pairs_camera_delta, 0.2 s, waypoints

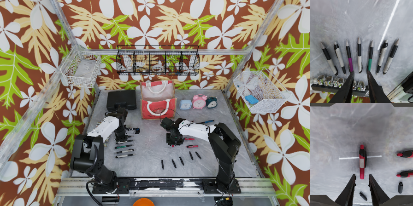R 122 274 902, 0 63 78, 100 5 -5, 31. L -204 235 883, 0 63 78, 19 76 -62, 25. Camera 901, 0 -62 -78

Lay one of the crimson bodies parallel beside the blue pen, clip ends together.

R: position x=-1 y=+9 z=+14 rotation rx=-0.2 ry=+0.1 rz=-0.2 grip=+1 | L: rotation rx=+0.0 ry=+0.0 rz=+0.0 grip=-1
